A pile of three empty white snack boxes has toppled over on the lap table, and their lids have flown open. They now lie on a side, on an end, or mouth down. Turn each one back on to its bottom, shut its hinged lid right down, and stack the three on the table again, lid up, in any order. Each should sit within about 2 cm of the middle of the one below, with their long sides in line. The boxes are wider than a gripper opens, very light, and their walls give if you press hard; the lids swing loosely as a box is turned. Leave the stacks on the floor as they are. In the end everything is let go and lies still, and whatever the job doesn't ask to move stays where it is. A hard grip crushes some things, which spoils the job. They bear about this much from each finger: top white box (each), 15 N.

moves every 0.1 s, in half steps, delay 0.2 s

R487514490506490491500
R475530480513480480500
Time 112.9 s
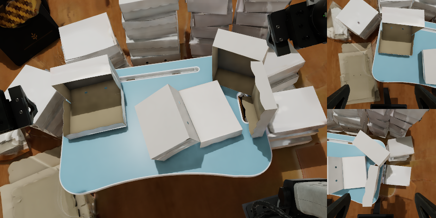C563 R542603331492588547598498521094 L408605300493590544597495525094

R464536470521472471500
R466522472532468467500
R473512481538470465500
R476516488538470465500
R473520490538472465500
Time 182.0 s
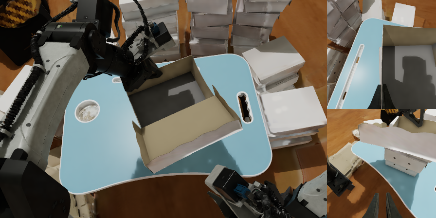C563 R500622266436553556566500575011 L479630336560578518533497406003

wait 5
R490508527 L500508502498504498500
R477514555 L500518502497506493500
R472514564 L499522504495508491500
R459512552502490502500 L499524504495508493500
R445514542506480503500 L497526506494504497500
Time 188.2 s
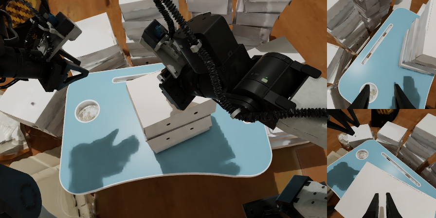C563 R479615322441561552566499575011 L435621337556575535559494420036

R547430461500500500523
R558414452502500502516
R547442459500500500509
R535480473
R521514483493500493500
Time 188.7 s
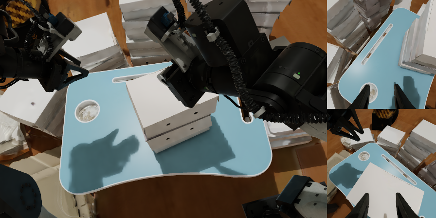C563 R484601317439558554566499575040 L435621337556575535559494420036

R514520490493500493500
R509514493497500495500
R509510495
R507508495
R505506497
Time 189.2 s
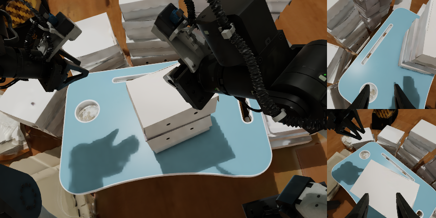C563 R486602316441561553566499575040 L435621337556575535559493420036

R503504496
R503504496
R503504496
R503506496
R500506498
hold
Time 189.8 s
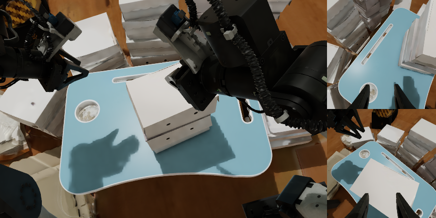C563 R487603315441561553566499575040 L435621337556575535559493420036

hold
hold
hold
hold
hold
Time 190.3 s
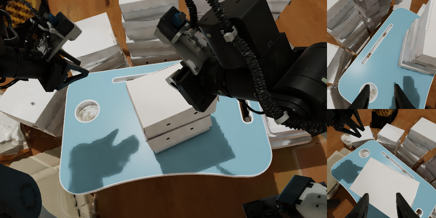C563 R487603315441561553566499575040 L435621337556575535559493420036

hold
hold
hold
hold
hold
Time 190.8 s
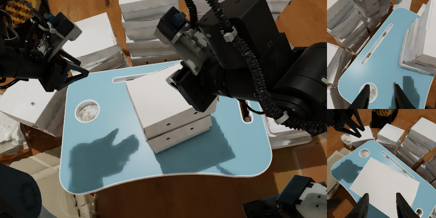C563 R487603315441561553566499575040 L435621337556575535559493420036

hold
hold
hold
hold
hold
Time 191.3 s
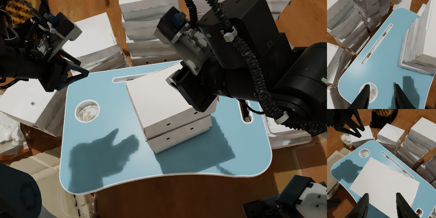C563 R487603315441561553566499575040 L435621337556575535559493420036

done
